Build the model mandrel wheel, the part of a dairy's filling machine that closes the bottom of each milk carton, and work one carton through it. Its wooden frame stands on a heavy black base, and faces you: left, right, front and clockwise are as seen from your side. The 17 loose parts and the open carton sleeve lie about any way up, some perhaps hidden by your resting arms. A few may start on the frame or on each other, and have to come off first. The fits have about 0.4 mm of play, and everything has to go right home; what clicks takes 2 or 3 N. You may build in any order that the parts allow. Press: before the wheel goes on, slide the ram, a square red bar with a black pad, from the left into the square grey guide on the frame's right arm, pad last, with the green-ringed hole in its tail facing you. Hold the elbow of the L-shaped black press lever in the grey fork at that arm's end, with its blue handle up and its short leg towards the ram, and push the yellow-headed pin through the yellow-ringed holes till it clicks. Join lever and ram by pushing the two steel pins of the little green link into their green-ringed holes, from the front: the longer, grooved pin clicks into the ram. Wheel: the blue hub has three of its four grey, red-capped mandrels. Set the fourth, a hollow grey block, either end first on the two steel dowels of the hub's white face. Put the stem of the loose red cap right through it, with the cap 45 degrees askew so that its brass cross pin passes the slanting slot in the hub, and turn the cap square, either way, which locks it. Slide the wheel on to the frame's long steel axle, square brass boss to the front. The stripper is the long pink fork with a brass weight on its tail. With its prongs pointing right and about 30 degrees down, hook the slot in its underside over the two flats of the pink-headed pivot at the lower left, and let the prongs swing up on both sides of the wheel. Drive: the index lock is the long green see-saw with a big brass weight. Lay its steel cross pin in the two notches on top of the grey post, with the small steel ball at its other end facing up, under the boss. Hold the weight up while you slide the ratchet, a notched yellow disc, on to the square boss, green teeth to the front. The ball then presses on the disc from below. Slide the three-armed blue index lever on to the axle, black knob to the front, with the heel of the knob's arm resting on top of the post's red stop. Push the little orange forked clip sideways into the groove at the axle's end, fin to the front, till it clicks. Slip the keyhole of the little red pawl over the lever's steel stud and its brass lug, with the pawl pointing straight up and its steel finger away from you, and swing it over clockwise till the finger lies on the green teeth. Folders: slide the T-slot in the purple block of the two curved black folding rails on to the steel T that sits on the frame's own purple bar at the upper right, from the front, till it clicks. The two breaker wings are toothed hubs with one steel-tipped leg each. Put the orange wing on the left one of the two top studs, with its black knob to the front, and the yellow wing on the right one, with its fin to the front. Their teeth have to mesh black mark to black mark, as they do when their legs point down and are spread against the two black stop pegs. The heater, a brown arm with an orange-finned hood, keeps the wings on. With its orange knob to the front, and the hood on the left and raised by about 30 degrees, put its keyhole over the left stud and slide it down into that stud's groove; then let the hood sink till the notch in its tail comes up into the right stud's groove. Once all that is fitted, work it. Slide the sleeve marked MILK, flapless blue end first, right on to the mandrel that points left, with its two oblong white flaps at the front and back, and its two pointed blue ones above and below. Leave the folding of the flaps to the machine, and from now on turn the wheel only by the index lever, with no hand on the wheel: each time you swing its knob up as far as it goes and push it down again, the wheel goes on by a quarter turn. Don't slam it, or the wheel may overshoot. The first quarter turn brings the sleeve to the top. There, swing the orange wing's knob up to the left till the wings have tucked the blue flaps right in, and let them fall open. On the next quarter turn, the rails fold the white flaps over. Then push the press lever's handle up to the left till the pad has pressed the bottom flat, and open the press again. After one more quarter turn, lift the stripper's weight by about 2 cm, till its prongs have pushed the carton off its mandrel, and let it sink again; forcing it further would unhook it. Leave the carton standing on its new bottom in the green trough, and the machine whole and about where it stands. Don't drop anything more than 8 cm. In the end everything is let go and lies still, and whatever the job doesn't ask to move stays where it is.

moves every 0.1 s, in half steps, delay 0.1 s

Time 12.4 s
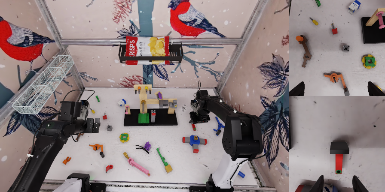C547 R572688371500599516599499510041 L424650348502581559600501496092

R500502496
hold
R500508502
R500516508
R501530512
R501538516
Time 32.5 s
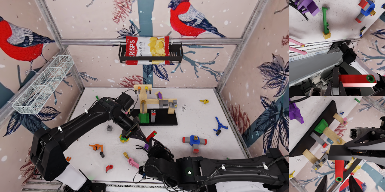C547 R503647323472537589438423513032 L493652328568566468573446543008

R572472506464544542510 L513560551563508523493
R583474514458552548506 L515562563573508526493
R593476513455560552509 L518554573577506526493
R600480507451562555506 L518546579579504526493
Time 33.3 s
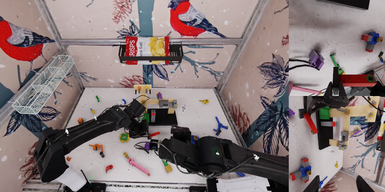C547 R526632325492557582507418557054 L498667341548587512587451501008

R589540509451578561505 L519486589583492520493
R573560522453576563500 L519480593583488518493
R566572535457576566500 L517476595583484518493
R556578539464572570500 L515470595585482518493
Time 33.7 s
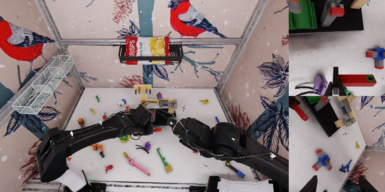C547 R543634330507571570556439556059 L501668350539582542592464485008

R550572545474568575500 L509468588581478518493
R547562550484566579500 L504462580577476516493
R553548549496564578500 L499454566569474512493
R557538549506560574500 L493452556565474511493
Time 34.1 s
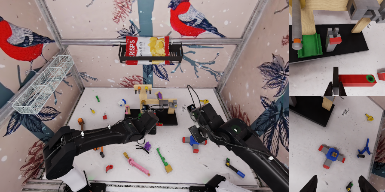C547 R558645337511581558591469526059 L503668360528567569596480480008

R546530538509546558500 L488450545559472509493
R533522526508532544500 L486452535555472509493
R507512518506514530500 L483456527548472507493
R491506513503502520500 L481458519544472508493
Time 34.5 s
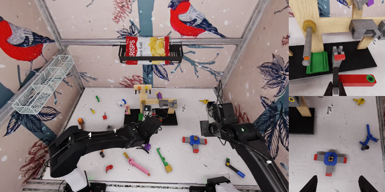C547 R570649341509581558600492496059 L502665365518549585598492484008

R484506509501498514500 L479460515540472506493
R486508507501496510500 L479464511536472504493
R488508505498498508500 L481470517530476502493
R490508503498498508500 L483476525524480501493
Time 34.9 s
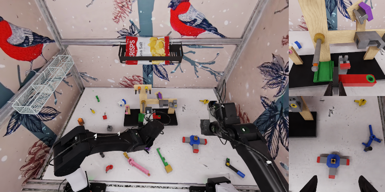C547 R569649342506580559600496495059 L500662366508535593600499492008

R492508502498498506500 L485480529518484499493
R492510502498498506500 L486484531514488499493
R492510502498498506500 L487486525510490497493
R492508502498498506500 L489486519508490498493
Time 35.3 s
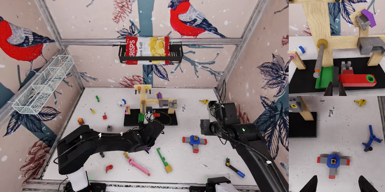C547 R569649343506580559600497495059 L500662369504530595600502496008

R492508502498498506500 L495486510508492496493
R492508502498498506500 L494486506506492496493
R492508502498498506500 L494486506508492496493
R492510502498498506500 L494486506506492496493
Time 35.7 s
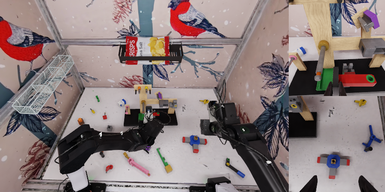C547 R569649343506580559600497495059 L499662370503529596600502496008

R492508502498498506500 L494486506506494496493
R494508500498498506500 L494486506506494496493
R494506500 L494486506506494496493
R496506500 L494486506506494496493
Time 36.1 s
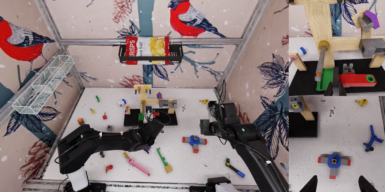C547 R569649343505580559600498495059 L499662370503529596600502496008

R496506500 L494486506506494496493
R496506500 L494486506506494496493
R496508502 L494488506506494496493
R496508502 L494488506506494496493
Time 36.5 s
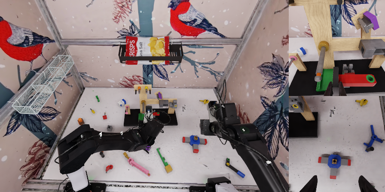C547 R569649343504580559600498495059 L499661370503528596600502496008

R496506500 L494490506506494496493
R496504500 L494492504504494498493
R496504500 L494492504504494498493
R496504500 L494494504504494498493
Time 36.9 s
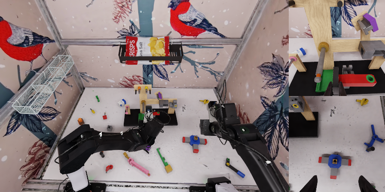C547 R569650343504580559600499496059 L500661370503528596600501497008

R496504500 L494494504504494498493
R496504500 L494494504504494498493
R496504500 L494494504504494498493
R496504500 L494494504504494498493
R498504502 L496494504
L498494504
L498496502
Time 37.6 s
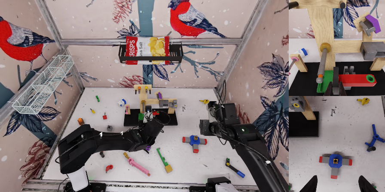C547 R568650343503581559600499496059 L499661371501527596600502499008

L500496502
L500496502
L500496502
hold
L502496506
L503496512
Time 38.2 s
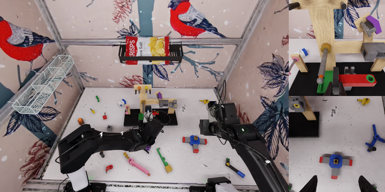C547 R568650343503581559600500496059 L499660371500526597600501499008

L505496522
L506496532
L510492538
L512492535
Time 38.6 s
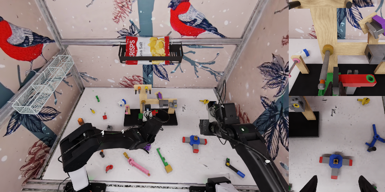C547 R568650343503581559600500496059 L497661374498526597600502502008

L515492527500506498493
L515492521500508498493
L515492519500506498493
L515492521500506498493
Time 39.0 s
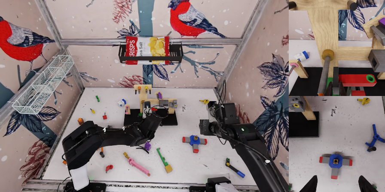C547 R568650343503581559600500496059 L497661379497526596600502502008

L515492521500506498493
L513494519500506498493
L513494515500506498493
L515492511502506496493
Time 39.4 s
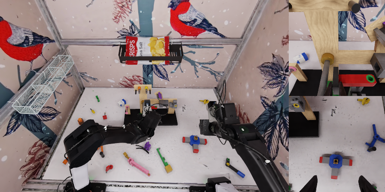C547 R568650343503581559600500496059 L497661382497526596600502502008

L512492507
L512492505
L512492503
L512494503
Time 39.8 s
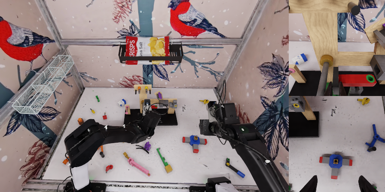C547 R568650343503581559600500496059 L497661383498526597600502502008

L510494503
L510496503
L510496501
L510496501
L510496501
L510496501
L510496501
L510496501
L508496502
L506496502
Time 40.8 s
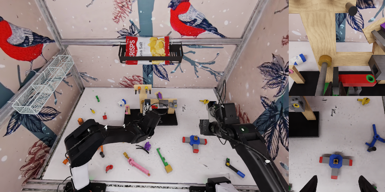C547 R568650343503581559600500496059 L498661383499526597600501501008

L504496502
L504496502
L504496502
hold
hold
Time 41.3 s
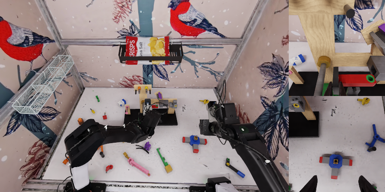C547 R568650343503581559600500496059 L498660383500526597600501500008

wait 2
L502498504
L503498510
L495502516500494508493
L489506519499488512493
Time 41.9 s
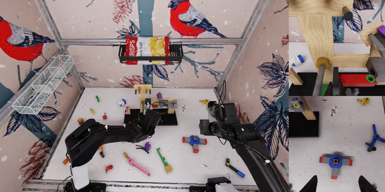C547 R568650343503581559600500496059 L499660384500525597600501500008

L487508513499488514493
L490506505499482520493
L492504498497476528493
L500500496497476524493
